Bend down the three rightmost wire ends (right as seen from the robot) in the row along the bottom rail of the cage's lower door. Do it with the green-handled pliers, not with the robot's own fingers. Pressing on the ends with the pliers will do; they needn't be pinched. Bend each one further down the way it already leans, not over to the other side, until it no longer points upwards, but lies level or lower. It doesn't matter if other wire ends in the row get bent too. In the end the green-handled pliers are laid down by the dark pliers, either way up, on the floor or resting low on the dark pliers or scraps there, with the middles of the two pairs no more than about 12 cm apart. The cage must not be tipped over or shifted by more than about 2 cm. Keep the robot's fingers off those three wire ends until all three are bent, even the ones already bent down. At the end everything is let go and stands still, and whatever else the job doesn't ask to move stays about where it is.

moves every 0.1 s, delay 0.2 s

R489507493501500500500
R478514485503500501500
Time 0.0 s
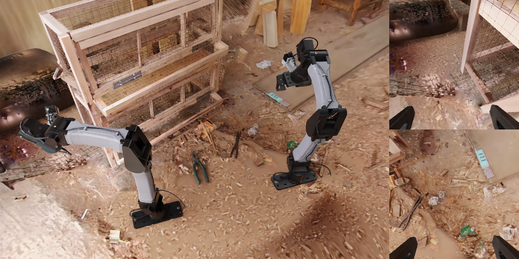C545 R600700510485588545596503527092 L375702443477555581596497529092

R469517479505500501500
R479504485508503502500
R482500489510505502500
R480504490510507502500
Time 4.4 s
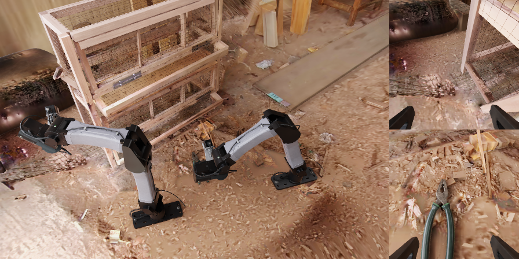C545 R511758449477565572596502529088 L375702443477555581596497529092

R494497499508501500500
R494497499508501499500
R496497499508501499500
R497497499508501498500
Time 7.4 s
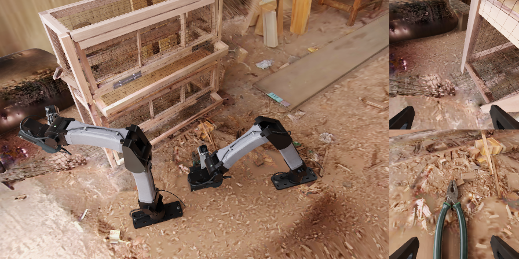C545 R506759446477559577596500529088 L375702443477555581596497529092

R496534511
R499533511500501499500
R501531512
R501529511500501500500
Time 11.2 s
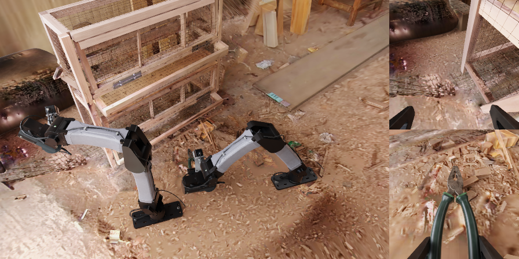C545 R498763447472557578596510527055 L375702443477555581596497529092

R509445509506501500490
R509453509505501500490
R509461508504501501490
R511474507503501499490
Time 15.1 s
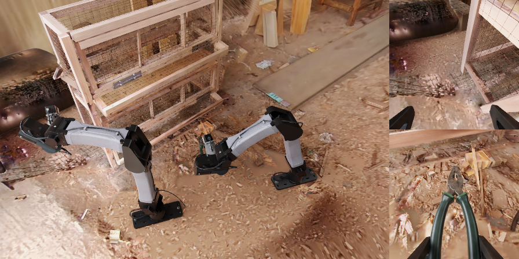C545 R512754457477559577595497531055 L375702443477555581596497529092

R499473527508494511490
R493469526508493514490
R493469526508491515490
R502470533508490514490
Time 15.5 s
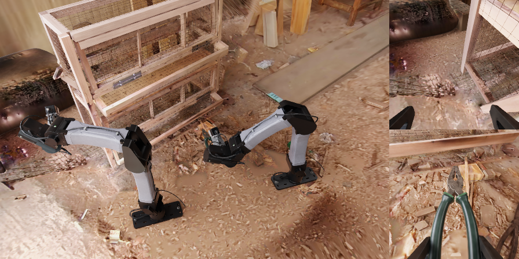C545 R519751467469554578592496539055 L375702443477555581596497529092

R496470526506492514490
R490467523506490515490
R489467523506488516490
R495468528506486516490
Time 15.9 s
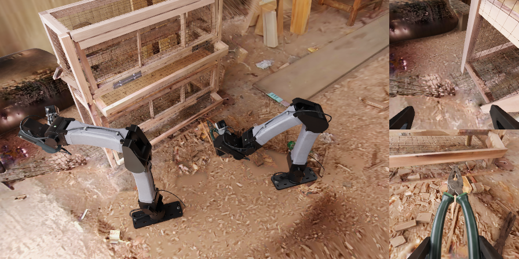C545 R526749477466548581590493543055 L375702443477555581596497529092

R492468523505489516490
R488463521506487518490
R487461522507484519490
R491460526508483519490
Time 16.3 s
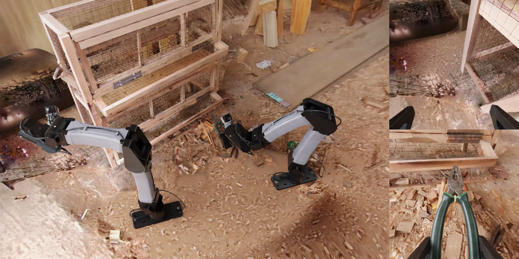C545 R532748487462546580588492547055 L375702443477555581596497529092

R490459522509486519490
R483456516509485519490
R479455511510484519490
R481455511510484520490
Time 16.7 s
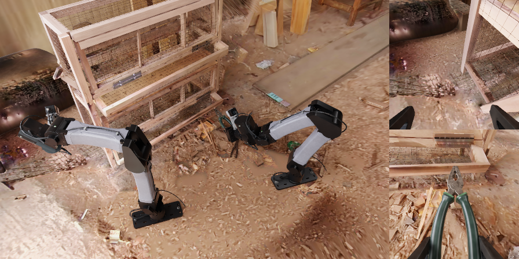C545 R538748496458545579586492550055 L375702443477555581596497529092

R483455512510487520490
R482455509510487519490
R479453506510487519490
R479453505510488520490
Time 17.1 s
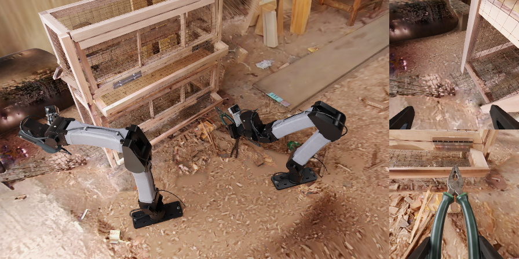C545 R540747501453544576583493555055 L375702443477555581596497529092

R480453505511488520490
R481453505511489519490
R482453506511489519490
R480452504512490519490
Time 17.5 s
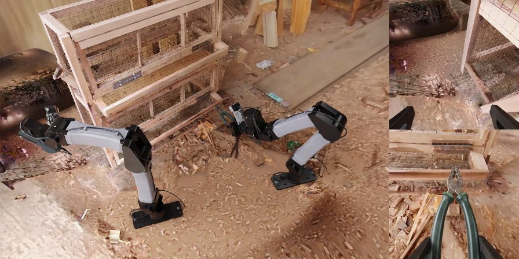C545 R541747503450543575581494558055 L375702443477555581596497529092

R479452502512490519490
R478452499511491519490
R478453500511491519490
R479453500511492518490
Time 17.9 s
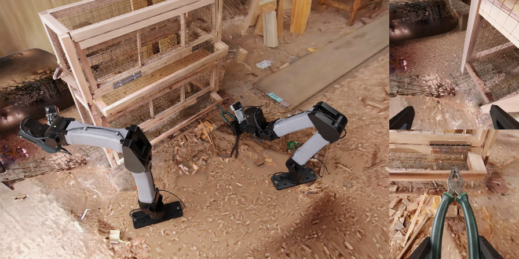C545 R542746504448543574580495559055 L375702443477555581596497529092

R480453500511492518490
R480453500511492518490
R480453500511492518490
R480454500511492518490
R480454501511493518490
R480454501511493518490
R480454501511493518490
R480454501511493518490
R480454501511493518490
R481455501511493518490
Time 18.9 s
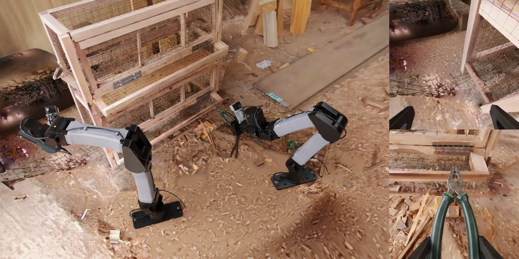C545 R541746504447542573580495560055 L375702443477555581596497529092

R483458501510494516490
R487463502509496514490
R490468503508497512490
R490470504508498511490
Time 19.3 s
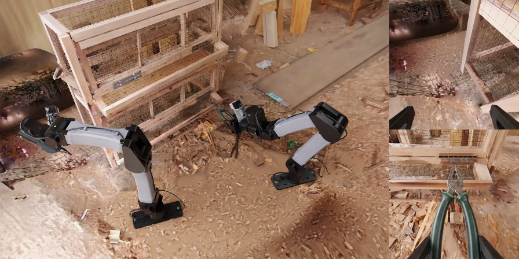C545 R539743504442538573578498563055 L375702443477555581596497529092

R491470504508498511490
R491470504507499511490
R491470504507499511490
R491470504507499511490
R491470504507499511490
R491470504507499511490
R491470504507499511490
R492471504507499511490
R492473504507499510490
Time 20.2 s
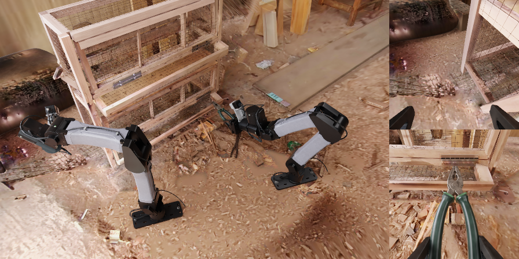C545 R539742503441537572577498564055 L375702443477555581596497529092

R493477503506499509490
R494481503505499507490
R495484502504499506490
R496485502503499506490
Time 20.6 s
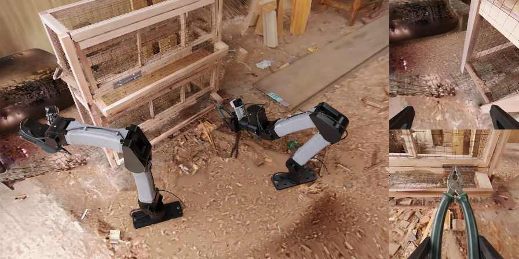C545 R538739504439532573577500564055 L375702443477555581596497529092

R496486502503499505490
R496486502503500505490
R496486503503500505490
R497486503503500505490
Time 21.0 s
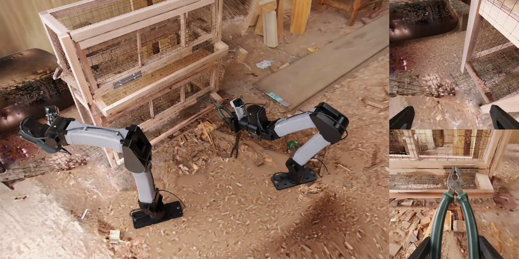C545 R538738504439531573576500565055 L375702443477555581596497529092

R496486503503500505490
R496486503503500505490
R497486503503500505490
R496486503504500505490
R497486503503500505490
R490482516504502505490
R484479529504504505490
R484479529504504505490
R484481531503504505490
R486485528503503504490
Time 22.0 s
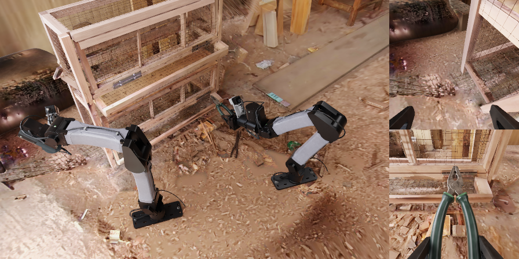C545 R535736507440530574577500563055 L375702443477555581596497529092

R485487530502504504490
R487489524502503503490
R488494520502502503490
R489498517
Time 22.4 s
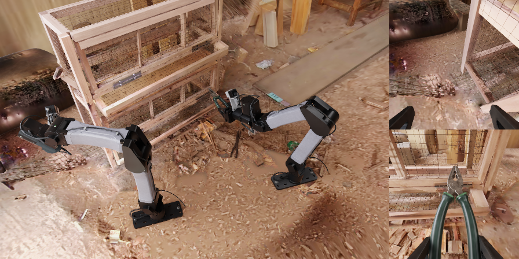C545 R532733515442528576580501560055 L375702443477555581596497529092

R489501518501502501490
R491499514
R491495513502501502490
R492496513
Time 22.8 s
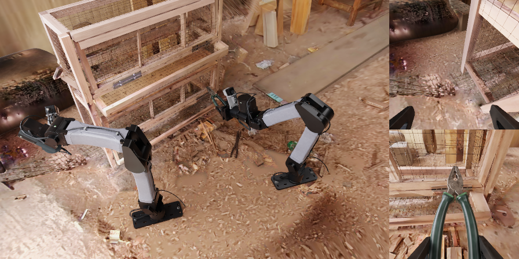C545 R530733519443529577581501559055 L375702443477555581596497529092

R491499514
R491501515
R490500514501501502490
R491497511
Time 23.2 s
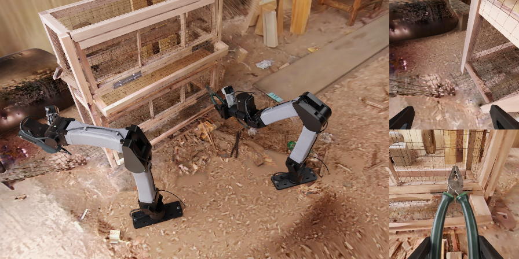C545 R529733520444529577581501559055 L375702443477555581596497529092

R493495509502500503490
R494496507502500502490
R495497507
R495496507
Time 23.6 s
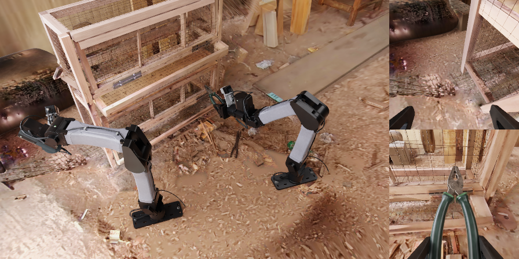C545 R528734522444530577581500558055 L375702443477555581596497529092

R495496507
R495496507
R495497507
R495497507
R495497506
R496497505
R495497505
R496497505
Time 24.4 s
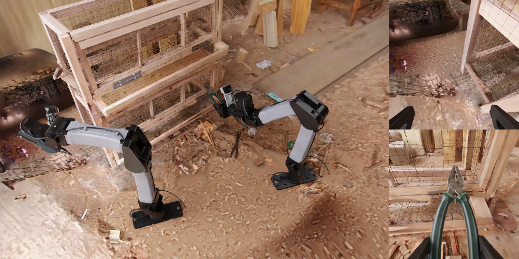C545 R527734523444530577581500558055 L375702443477555581596497529092

R496497505
R496498505
R496498505
R496498504
R496498504
R496498504
R496498505
R494502506501500501490
R493505507500500501490
R497513504497500497490
R500520500495500494490
R505527496492500491490
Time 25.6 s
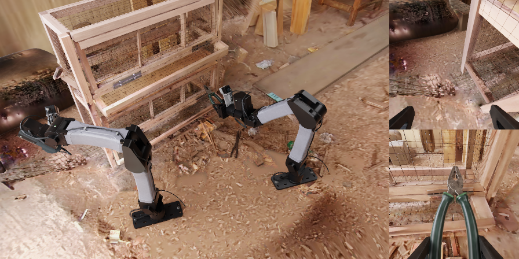C545 R527735523444530577581500558055 L375702443477555581596497529092

R508537493488500487490
R511544490486500484490
R513546489485500483490
R514546488486500484490
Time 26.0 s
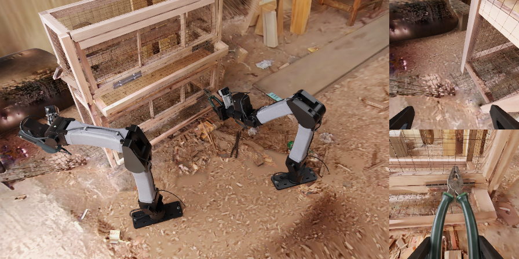C545 R527739523446536576581499558055 L375702443477555581596497529092

R514546488486500485490
R508527494493500492490
R501509499499500499490
R497492503504500505490
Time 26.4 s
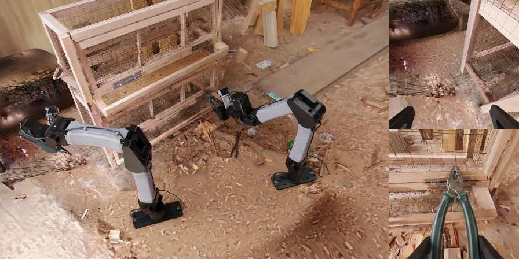C545 R527740523447539575581498558055 L375702443477555581596497529092

R494475507509501511490
R494471508511501513490
R495472507510501512490
R500487506506501507490
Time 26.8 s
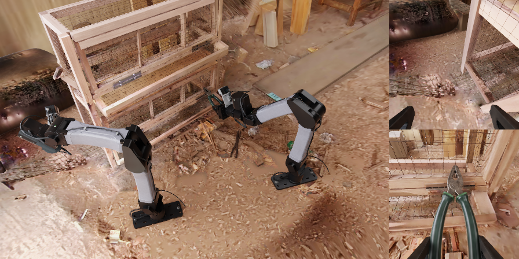C545 R526736524445533577581500558055 L375702443477555581596497529092

R504499506502502503490
R506504506500502501490
R507506507500503500490
R509509508499503499490
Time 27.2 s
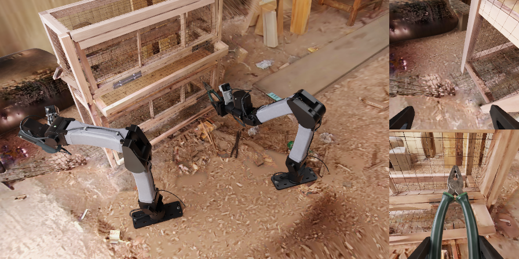C545 R525732525443526578581501558055 L375702443477555581596497529092

R510512508498503498490
R510513507497503498490
R510514507497504498490
R510514507498504497490
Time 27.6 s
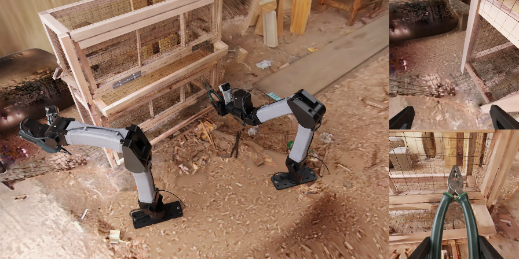C545 R525732525443526578581502559055 L375702443477555581596497529092

R510514507498504497490
R510513507498504497490
R510513507498504497490
R510514507497504497490
R510513507497504497490
R510513506498504498490
R510514506498504497490
R510514506498504497490
R510513506498504497490
R510513507498504497490
R510513506498504497490
R510513506498504498490
R510513506498504497490
R511517503497503497490
R511520500497503496490
R511523498496502496490
R512524497496501495490
R511524496496501495490
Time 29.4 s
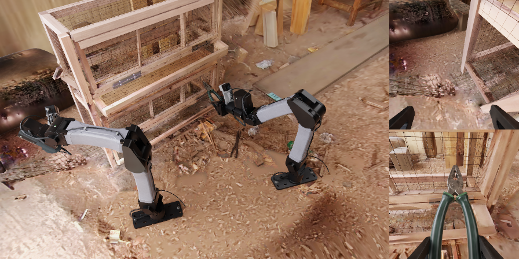C545 R525732525442526577580502559055 L375702443477555581596497529092

R510522497496501496490
R511519498497502496490
R512518500497502496490
R511517500497502496490
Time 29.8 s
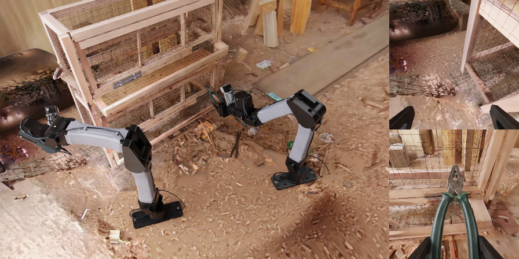C545 R528734525444528578581501558055 L375702443477555581596497529092

R508516498497501497490
R506515497497501497490
R506515496497501497490
R506515496497501497490
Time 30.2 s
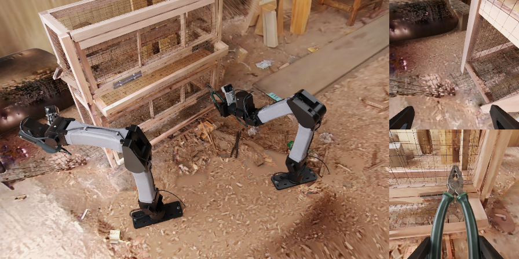C545 R529735526445529578582501557055 L375702443477555581596497529092

R505515496497501497490
R505515496497500497490
R505515496497500497490
R505515496497500497490
R506515496497501497490
R506515496497501497490
R505513497498501497490
R504511497498500498490
R504510497498500498490
R504510497498500498490
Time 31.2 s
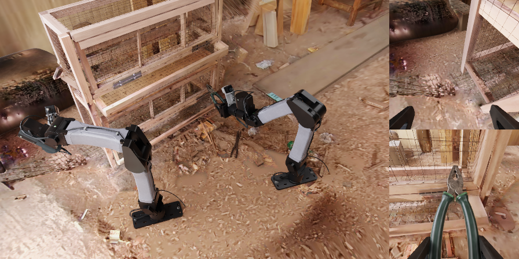C545 R529736526445530578582501557055 L375702443477555581596497529092

R504510498498501498490
R504510498498501498490
R504510498498501498490
R503510498
R503510498
R503509498
R503508498
R503509498
R503508497
R503509498
R502508498
R502507498
R502508498
R502507498
R502507498
R502508498
R502508498
R502508498
R502508498
R502507498
R502507498
R501505499
R501504499
R501504499
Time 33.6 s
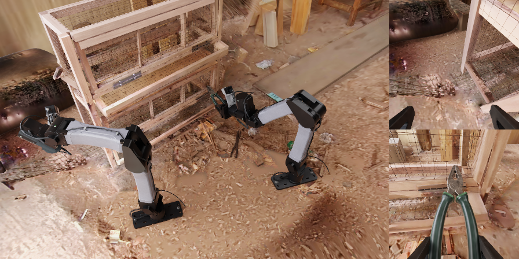C545 R530738525446531578582501557055 L375702443477555581596497529092

R501504499
R501504499
R501504499
R500503503
R498502507
R500510505497501496490
R502517503494501494490
R504523499492500491490
R506531496489500488490
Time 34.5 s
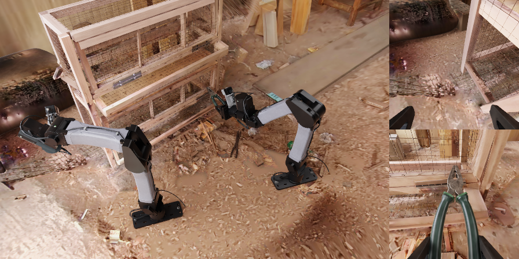C545 R530740526446533578582500557055 L375702443477555581596497529092

R510540492486500485490
R513549489483500481490
R513548489483500482490
R513544490485500484490
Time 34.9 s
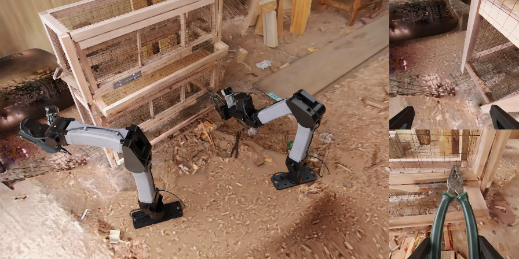C545 R530741525447536577582500557055 L375702443477555581596497529092

R507526495492500491490
R501509501498500498490
R498494505503500503490
R494477508508501509490
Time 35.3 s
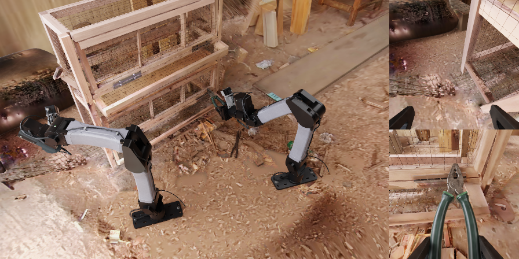C545 R531741525448538576582499557055 L375702443477555581596497529092

R494474509509501510490
R495472510510501510490
R499481510507502507490
R502489510504502504490
R505495510502502502490
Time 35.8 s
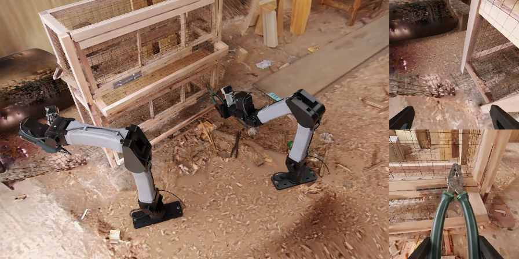C545 R530738526446532578582500557055 L375702443477555581596497529092

R505499509501502501490
R504501507500502500490
R502504505499501499490
R502505504
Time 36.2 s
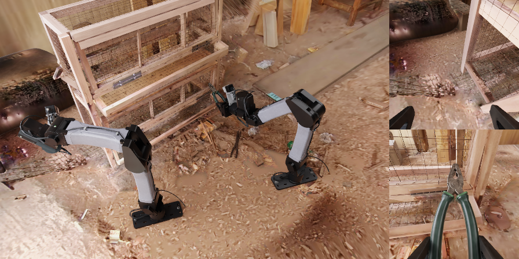C545 R531737529448530580584501555055 L375702443477555581596497529092

R502505504
R501505504
R500504503
R500503502
